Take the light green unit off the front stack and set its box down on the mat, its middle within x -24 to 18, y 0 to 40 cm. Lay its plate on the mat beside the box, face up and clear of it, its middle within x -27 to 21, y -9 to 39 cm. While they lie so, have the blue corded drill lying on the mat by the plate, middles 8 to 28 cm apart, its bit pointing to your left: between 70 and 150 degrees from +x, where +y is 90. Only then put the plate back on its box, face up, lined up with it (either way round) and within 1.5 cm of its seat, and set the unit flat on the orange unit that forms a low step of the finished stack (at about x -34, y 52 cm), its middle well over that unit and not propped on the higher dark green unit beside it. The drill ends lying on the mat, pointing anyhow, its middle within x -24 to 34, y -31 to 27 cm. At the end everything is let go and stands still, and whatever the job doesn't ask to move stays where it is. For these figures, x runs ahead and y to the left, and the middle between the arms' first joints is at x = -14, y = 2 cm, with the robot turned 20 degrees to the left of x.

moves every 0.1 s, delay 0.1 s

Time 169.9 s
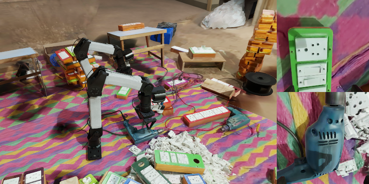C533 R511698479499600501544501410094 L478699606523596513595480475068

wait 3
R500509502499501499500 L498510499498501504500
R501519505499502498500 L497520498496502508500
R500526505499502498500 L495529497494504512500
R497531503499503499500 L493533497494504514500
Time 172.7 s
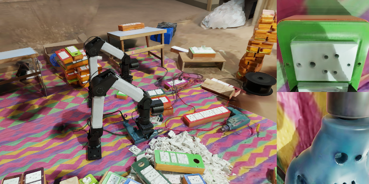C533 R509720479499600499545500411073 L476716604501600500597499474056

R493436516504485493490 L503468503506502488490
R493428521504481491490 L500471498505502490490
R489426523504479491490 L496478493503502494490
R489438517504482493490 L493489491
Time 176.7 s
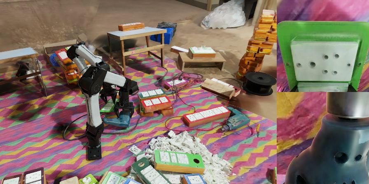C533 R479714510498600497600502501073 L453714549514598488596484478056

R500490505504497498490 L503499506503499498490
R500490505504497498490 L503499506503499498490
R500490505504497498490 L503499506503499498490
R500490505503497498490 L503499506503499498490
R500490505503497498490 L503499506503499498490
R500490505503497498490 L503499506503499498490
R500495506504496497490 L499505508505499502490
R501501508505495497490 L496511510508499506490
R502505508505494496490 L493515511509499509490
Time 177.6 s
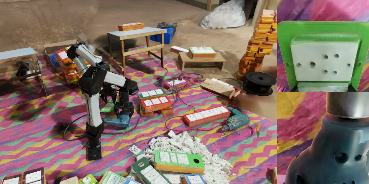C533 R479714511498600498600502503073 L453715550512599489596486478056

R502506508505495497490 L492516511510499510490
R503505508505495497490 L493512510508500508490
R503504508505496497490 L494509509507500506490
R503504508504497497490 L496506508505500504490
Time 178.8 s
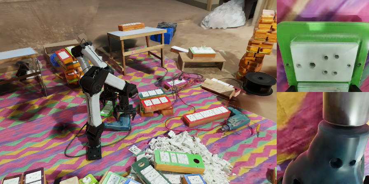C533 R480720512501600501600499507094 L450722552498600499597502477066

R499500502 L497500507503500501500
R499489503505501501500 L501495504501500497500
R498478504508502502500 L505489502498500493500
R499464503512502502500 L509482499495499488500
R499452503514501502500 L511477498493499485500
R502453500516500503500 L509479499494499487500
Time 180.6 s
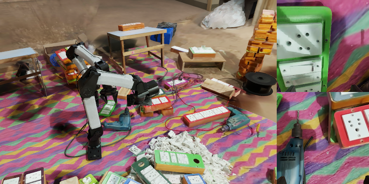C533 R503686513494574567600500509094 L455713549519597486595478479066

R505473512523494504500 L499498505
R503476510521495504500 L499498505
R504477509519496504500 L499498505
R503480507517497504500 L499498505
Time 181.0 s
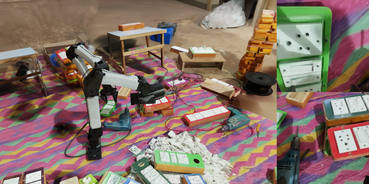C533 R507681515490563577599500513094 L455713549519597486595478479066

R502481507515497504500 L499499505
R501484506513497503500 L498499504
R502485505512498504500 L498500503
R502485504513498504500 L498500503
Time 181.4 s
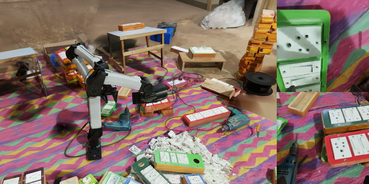C533 R508679515488557581599499515094 L455712549520597487595477479066

R503485504513499504500 L498500502
R501487504511499504500 L498500502
R499488504509499504500 L498500502
R498489504508499504500 L498500502
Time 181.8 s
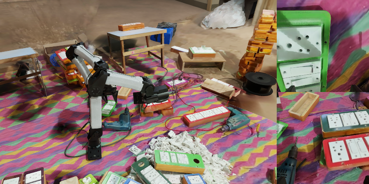C533 R509677516488554584599499516094 L455712549520597487595477479066

R498490503507500504500 L498500502
R498492503507500504500 L498500502
R498492503507500504500 L498500502
R498492503507500504500 L499500502
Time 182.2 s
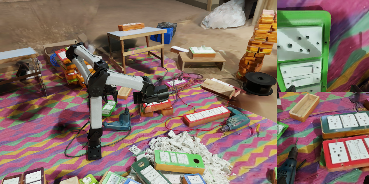C533 R509677516487553584599498516094 L455712550520597487595477479066

R498492503507500504500
R498492503507500504500
R498493502506500504500
R498495502504500503500
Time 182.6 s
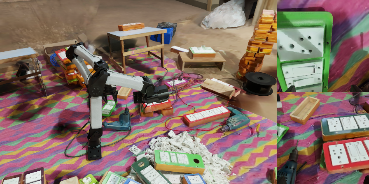C533 R509676516487550586599500516094 L455712550520597487595478479066

R499497501503500502500
R499498501
R499498501
hold
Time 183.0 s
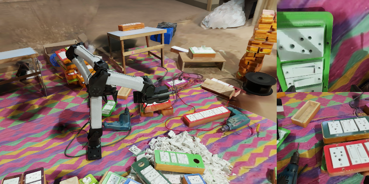C533 R509675516486548587599500516094 L455712550520597487595478479066

hold
L497505501502501504500
L495511503505501507500
L492516505507501511500
L490519506508501513500
L489517506508501512500
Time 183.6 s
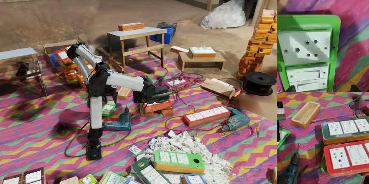C533 R509675517486547587599500516094 L453716551511599493597488478066

L490515506507500511500
L491512505506500509500
L492510505505500508500
L493508504504500507500
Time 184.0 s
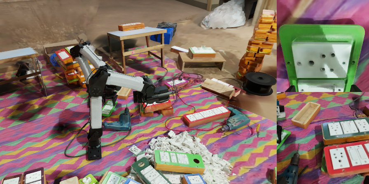C533 R509675517486547587599500516094 L450721553500600501598500478066

L493507504503500506500
L494506503503500505500
L494505503502500505500
L493506504503500505500
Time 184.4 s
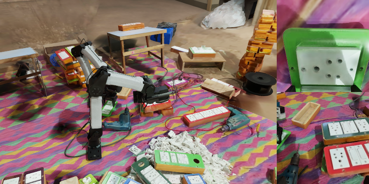C533 R509675517486547587599500516094 L449722553497600503597503478066

L492506504503500506500
L493506504503500505460
L494505503502500504460
L491505504502500505460
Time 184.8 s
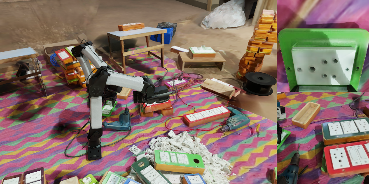C533 R509675517486547587599501516094 L450722553497600503597503478056

L491505504502500505460
L491505504502500505460
L497497500498500499490
L503490496494500493490
L507483494491500489490
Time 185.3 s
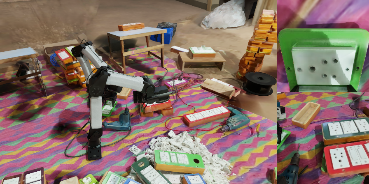C533 R509675517486547587599501516094 L450721553499600501597501478056

L509477492489500485490
L505479495493501491490
L500482499497501497490
L501477504
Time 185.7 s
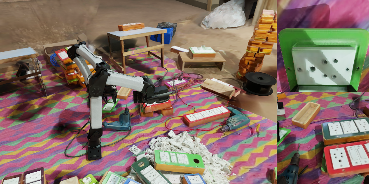C533 R509675517486547587599501516094 L453714551513599492597485478056

L506467507
L513468518500502500490
L513475529501503501490
L508486528502505502490
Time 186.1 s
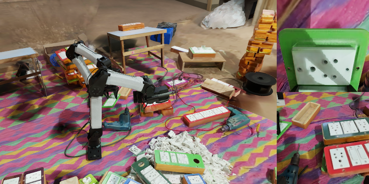C533 R509675517486547587599501516094 L457706555515599494597485481056

L508490528502507502490
L512492528501508501490
L517493532501507501490
L519493533501508500490
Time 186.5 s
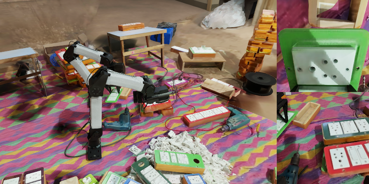C533 R509675517486547587599501516094 L461703569514599499598486483056

L521494532501509500490
L522493532501509499490
L525492533501509497490
L528492535502509496490
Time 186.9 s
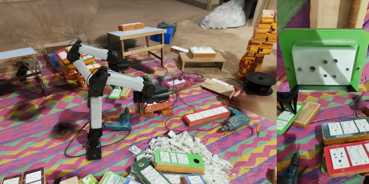C533 R509675517486547587599501516094 L464703581508600502598492481056

L529493536502508495490
L531494537503507495490
L530495536503507494490
L529496533503506494490
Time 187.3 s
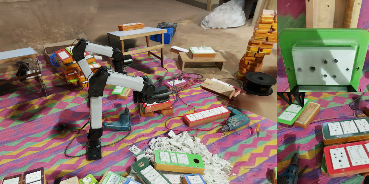C533 R509675517486547587599501516094 L469702593507600503597493479056

L524497526503506494490
L522500521503505494490
L520502519503504495490
L519503518503503495490
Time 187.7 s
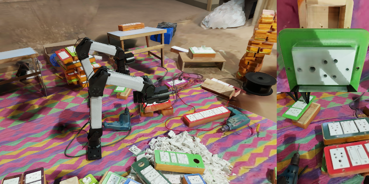C533 R509675517486547587599501516094 L472703599508600504597493475056

L519502517503502495490
L518501516503502494490
L517500515503501494490
L516501514502501495490
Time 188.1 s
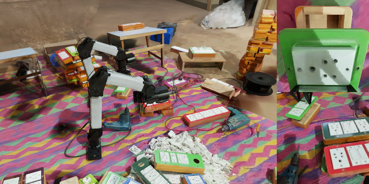C533 R509675517486547587599501516094 L474705602508600505596493474056

L515503512502501495490
L515505512502501495490
L515502510502501495490
L513502508501501496490
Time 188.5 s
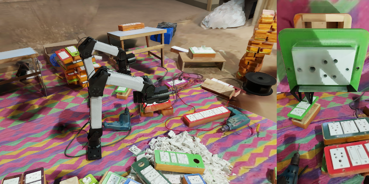C533 R509675517486547587599501516094 L475706604509599505596493474056

L511501506501501496490
L510500506501501496490
L510500506501500496490
L510500505501500496490
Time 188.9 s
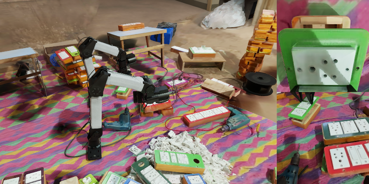C533 R509675517486547587599501516094 L475707604509599505596493474056

L510500505501500496490
L510500505501500496490
L510500505501500496490
L510500505501500496490
L510500505501500496490
L508500504501500497490
L506500503
L504499501
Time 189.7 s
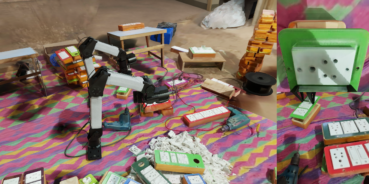C533 R509675517486547587599501516094 L477707605511599507596491474056

L503499500
L502499500
L502499500
L502499500
L502499500
L502499500
L502499500
L502499500
L502499500
L502499500
L500507499498501502490
L498514498496500506490
L496520497495500508490
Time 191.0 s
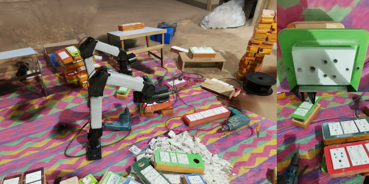C533 R509675517486547587599501516094 L477708605509599506596493474056

L494521496494500509490
L494517496495500507490
L494514496496500506490
L495510496496500505490
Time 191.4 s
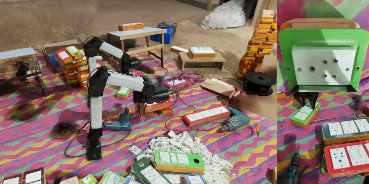C533 R509675517486547587599501516094 L476715605501600501596499474056

L495509496497500505490
L495507496497500504490
L495507496497500504490
L495507496497500503539
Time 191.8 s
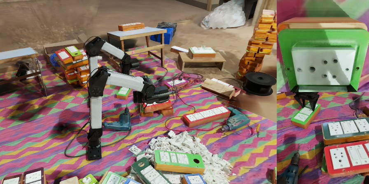C533 R509675517486547587599501516094 L476716604499600500596501474056

L494507496497500503539
L494506496498500503533
L500500500500500500500
L500500500
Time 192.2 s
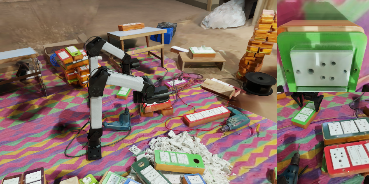C533 R509675517486547587599501516094 L476716605499600500596501474094

hold
hold
L496501498
L496502498
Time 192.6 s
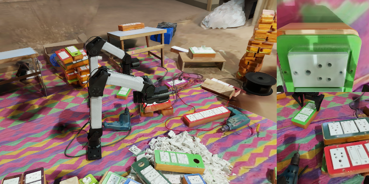C533 R509675517486547587599501516094 L477716606500600501596500474094

L496502498
L494505499499499503500
L491508501498498504500
L490511500497498505500
L490512499497498506500
L491514496497499505500
L491516495498500503500
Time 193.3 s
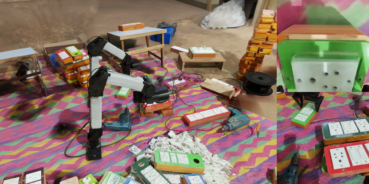C533 R509675517486547587599501516094 L476719606497600499597503475094

L491515495
L489516494499500503500
L489513494498500503460
L489511494498500503460
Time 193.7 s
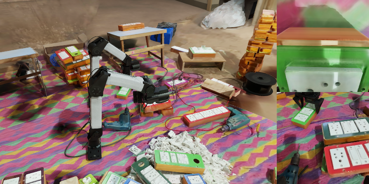C533 R509675517486547587599501516094 L476721607498600500597502475080

L489509494498500504460
L490509494498500503460
L490509494498500503460
L492498495499501501490
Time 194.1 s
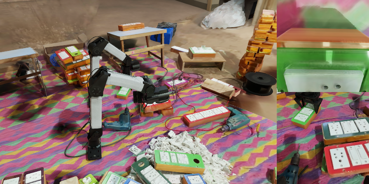C533 R509675517486547587599501516094 L476721607498600500597502475080

L495487495501502499490
L491470499501503498490
L487453503501504499490
L476441511501507500490
L465437517500511501490
L452440519499515504490
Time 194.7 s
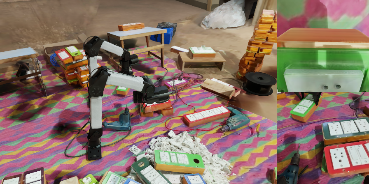C533 R509675517486547587599501516094 L475706613505600504596497471080

L446443518498518505490
L444447517498521506490
L444450516498523505490
L446461512499522506490
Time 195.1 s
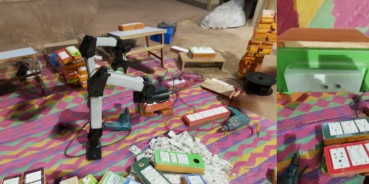C533 R509675517486547587599501516094 L461689625504600506592498460080

L450472508499522506490
L454480505499521506490
L466485500499517505490
L467485504501516505490
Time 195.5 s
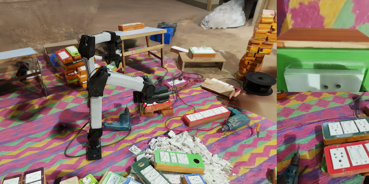C533 R509675517486547587599501516094 L448683632502600506585501447080

L466486508502516505490
L459485513503515505490
L466488509502512505490
L468489509501514505490
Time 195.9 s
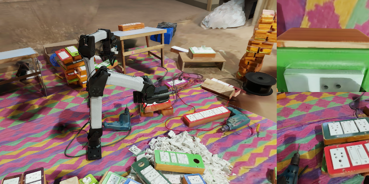C533 R509675517486547587599501516094 L438680637501599510579505439080

L467490510501515505490
L461490515501515505490
L469493510500512505490
L470495510499514505490
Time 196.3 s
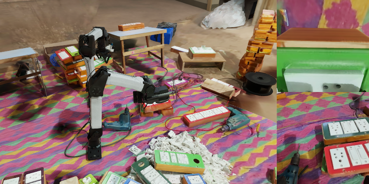C533 R509675517486547587599501516094 L427677643499599513572510432080

L470497509499514504490
L466497511499513504490
L476497506499510503490
L482499504499509502490
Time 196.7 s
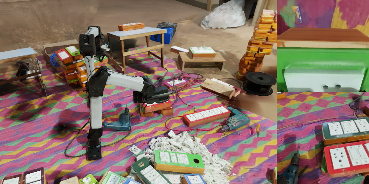C533 R509675517486547587599501516094 L417677647497599513565512425080

L484500502499508501490
L482501502499506501490
L484500503499505500490
L489499503500505500490
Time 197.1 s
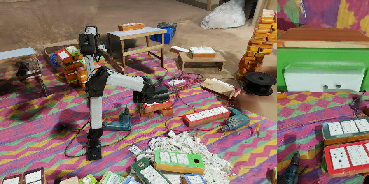C533 R509675517486547587599501516094 L411678648496599511561511422080

L492499503500504500490
L494499502500504499490
L494499502500503499490
L493499502
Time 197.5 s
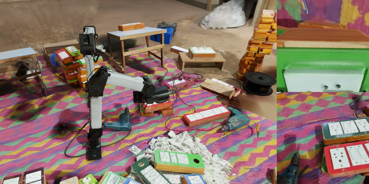C533 R509675517486547587599501516094 L408679649496599511558511420080

L494499502501503499490
L497499502
L500498502
L502498501
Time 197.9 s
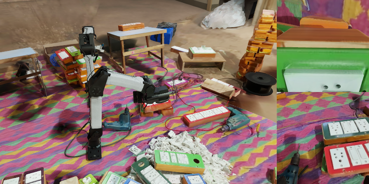C533 R509675517486547587599501516094 L406679649496599510557511418080

L503498501
L503498501
L503498501
L503498501
L503498501
L502498501
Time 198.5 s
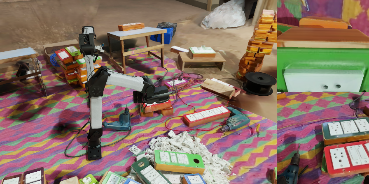C533 R509675517486547587599501516094 L406679649496599510556510418080

L502499501
L501499500
hold
hold
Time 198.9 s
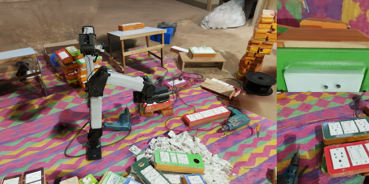C533 R509675517486547587599501516094 L407679649497599510556510418080

L500506501497500499490
L500513502495500499490
L499518503493499499490
L499520502492499499490
L499517501493499499490
L499514499494499499490
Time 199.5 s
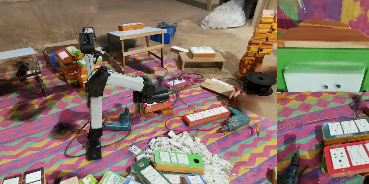C533 R509675517486547587599501516094 L407684651498600503556504418080

L500511498495499500490
L500509498496499500490
L500509497495499500490
L500509497495499500490
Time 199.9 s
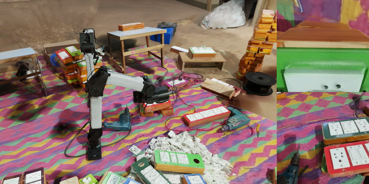C533 R509675517486547587599501516094 L406687651499600501556501417080

L500510497495499499490
L500511497495499499490
L500511496495499499514
L500511496495499499511
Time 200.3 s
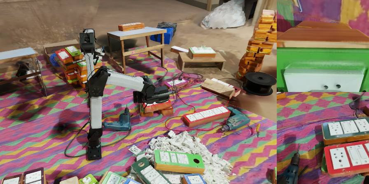C533 R509675517486547587599501516094 L406687651499600500556501417080

L500511496495499499509
L499510499497499500500
L498509499
L498508499
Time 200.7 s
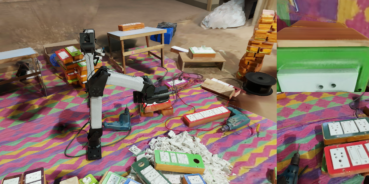C533 R509675517486547587599501516094 L407687651500600498557498418090

L498504499499499501500
L499499499500499501500
L499487499504499501500
L499476499508499502500
L505463496513500503505
L510455490516499503505
L523453481518499502500
L533455477518499500500
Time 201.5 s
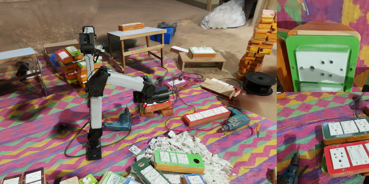C533 R509675517486547587599501516094 L409675650498599514556513418094

L541462475516498497500
L543470474513497494500
L534483478508496494500
L526492482504495495500
